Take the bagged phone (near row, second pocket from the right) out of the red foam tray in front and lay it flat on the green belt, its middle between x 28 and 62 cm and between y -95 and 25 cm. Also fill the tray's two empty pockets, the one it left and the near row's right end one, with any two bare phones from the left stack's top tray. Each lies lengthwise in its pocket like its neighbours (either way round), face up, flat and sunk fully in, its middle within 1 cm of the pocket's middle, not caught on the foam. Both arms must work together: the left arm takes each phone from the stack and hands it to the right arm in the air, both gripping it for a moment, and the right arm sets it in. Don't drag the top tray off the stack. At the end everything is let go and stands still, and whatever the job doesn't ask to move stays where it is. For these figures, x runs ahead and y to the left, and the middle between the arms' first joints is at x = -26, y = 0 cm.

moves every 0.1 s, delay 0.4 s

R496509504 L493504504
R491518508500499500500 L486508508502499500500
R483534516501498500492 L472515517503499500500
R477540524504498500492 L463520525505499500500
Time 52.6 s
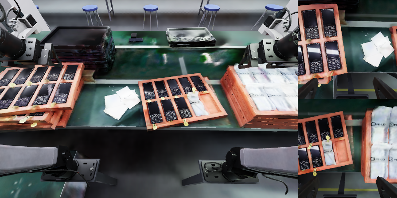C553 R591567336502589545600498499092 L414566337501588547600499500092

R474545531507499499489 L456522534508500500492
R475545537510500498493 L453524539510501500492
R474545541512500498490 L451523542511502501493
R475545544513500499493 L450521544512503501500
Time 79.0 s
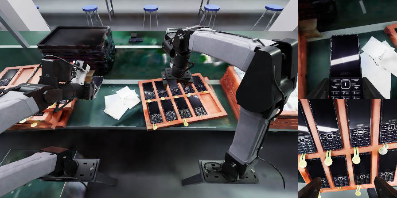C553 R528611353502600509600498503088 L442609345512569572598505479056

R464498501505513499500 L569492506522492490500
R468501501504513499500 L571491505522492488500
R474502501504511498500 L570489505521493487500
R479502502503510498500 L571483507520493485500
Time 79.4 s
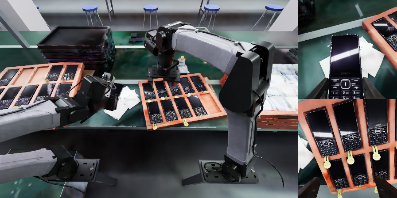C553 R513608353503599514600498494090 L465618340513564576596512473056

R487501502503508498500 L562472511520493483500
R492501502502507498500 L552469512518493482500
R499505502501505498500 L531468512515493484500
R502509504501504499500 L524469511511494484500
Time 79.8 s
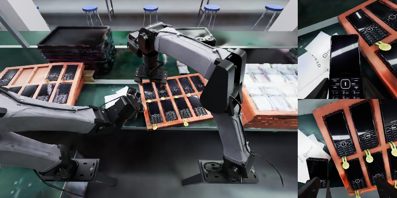C553 R501608353504598518599499485090 L484629336514558580594519471056

R504517505 L524470510509496484500
R505523507 L522471509508497485500
R502520511503501501500 L518474507507497488500
R499515515505501504500 L516477506507497489500
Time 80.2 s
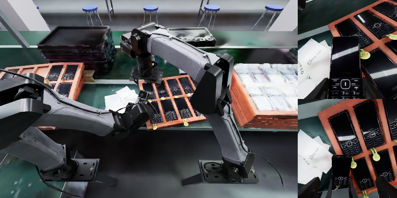C553 R499608353505598519598498480090 L492628337512551585595519475056

R496506516507501505500 L513479505506498491500
R497501516507501505500 L507486504505498494500
R498494515507501505500 L501493503503498497500
R499492513506501505500 L499496502
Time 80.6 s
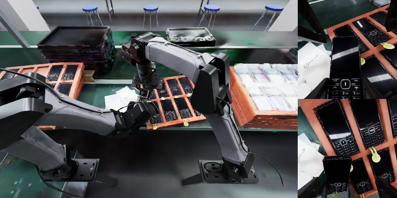C553 R501617351511598513598492480090 L496625338516547587596512476056

R501492512506501504500
R501491512506501504500
R501491511505501504500
R501489511506501504500
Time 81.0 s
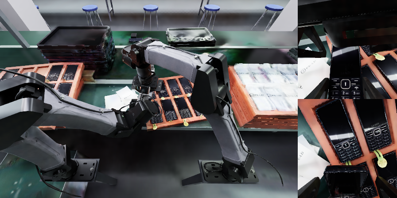C553 R500620352510598515598493480090 L497621340516542589597508478056

R501489510505500503500
R501489507504500503500
R499492504503499502500
R499497502
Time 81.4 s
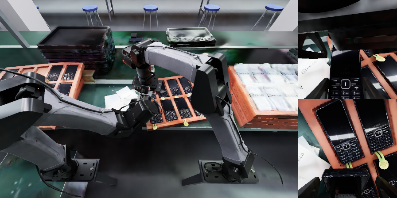C553 R500620353509598516598494479090 L497621340516542589597508479056

hold
R500503499
R500503498
R500502499
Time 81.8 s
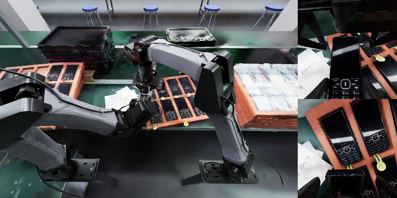C553 R500617355506598520598498478090 L497621340516542589597508479056

R500502499
hold
hold
hold
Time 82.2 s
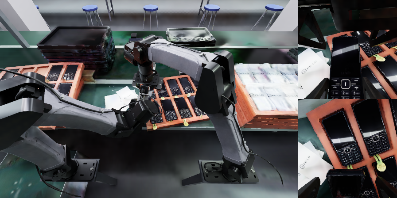C553 R500617355507598520598498479090 L497621340516542589597508479056

R498503499499500500496
R497504500
R497504500499500500489
R497504500500500500491
R497504500500500500484
R497504500499501500488
R498504500499501500476
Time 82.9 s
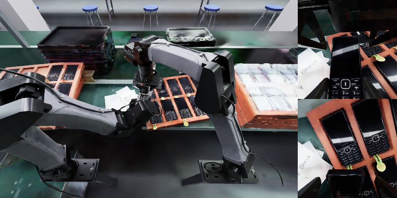C553 R500617355507598520598498480083 L497621340516542589597508479056

R498504501499501500482
R498504501500501500491
R499504500499501500494
R499504500499500500494
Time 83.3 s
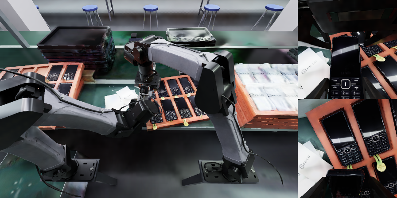C553 R500617355506598520598498480059 L498621340517542589597508478056

R499504501499501500495
R498504500499500500505
R499504500
R500503499 L499501500500500501515
R500503499 L499501500500500501515
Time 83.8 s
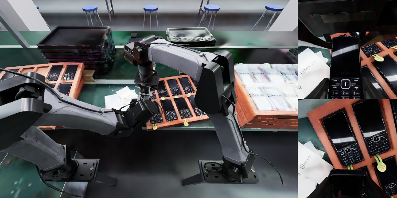C553 R500617355506598520598498480055 L498621340517542589597507478056

R499502499 L498499496500500501523
R499499500 L498498493500500501514
R508498500 L496496488500500501510
R516498500500498501500 L495493484
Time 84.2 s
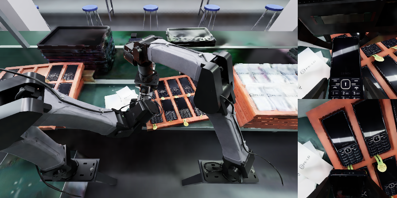C553 R500619355507598519598497480055 L498621339517542589597507478069

R533498500498494502500 L491490480500499500505
R548487503499491505500 L487490477
R558478506500487507500 L478492479
R560477507501485507500 L471495481499497503500
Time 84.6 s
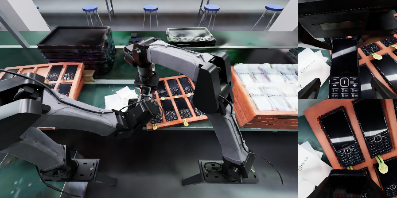C553 R501622355509598517598495479055 L499620337518542589597508477085

R555481506501482508500 L464498487498497503500
R552485504500481508500 L462499490498497504500
R551487502499480508500 L461499492498498504500
R552488502499480508500 L462499493498498504500
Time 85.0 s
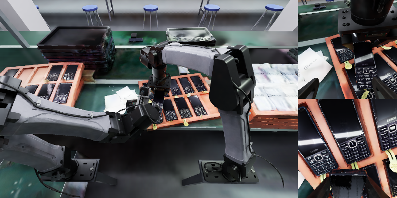C553 R521623355508599512598494483055 L497614331520540589597505476089

R552489501500479508500 L463500494498499504500
R553490500500479508500 L462501495498499505500
R552491500500479508500 L462503496498499506500
R552492500500479508500 L463503495497500506500
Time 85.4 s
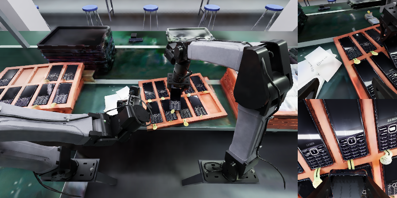C553 R541623357503600507600498494055 L489609328520540590597504477089

R550495498500479508500 L465505495497501506500
R549497497499479507500 L466506494496502507500
R537499495499481506500 L473509494496502507500
R526500493498482506500 L478511494495503507500
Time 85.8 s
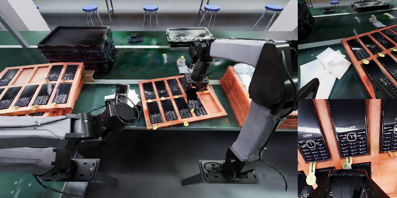C553 R562625359498600504600502505055 L479604328518538591598503480089

R509500492498486505500 L486516495495503507500
R498499492497489505500 L490518496495502507500
R493497493498492505500 L494518496496502506500
R493497493497494505500 L496517496496502505500
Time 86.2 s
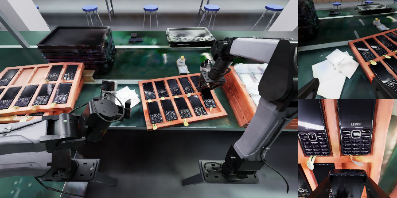C553 R579625361494600504599505516055 L471600327518537591598503480089

R493497493497495505500 L496516497496502505500
R493497493497496504500 L496516497496502505500
R494496494498497503500 L497513497497502504500
R496497495499498502500 L498508498
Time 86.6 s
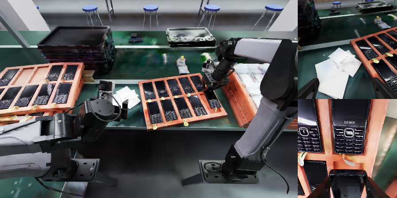C553 R580625360493600504597506522055 L469601327517539591598504480089

R498497497 L499503499
R499497499
R500498500
R500498500
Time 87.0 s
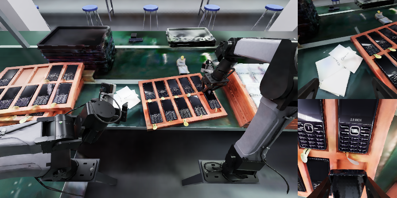C553 R579625359490600501596509525055 L468605326517542589597508478089

R500498501
R500498501
R501498501
R501498501
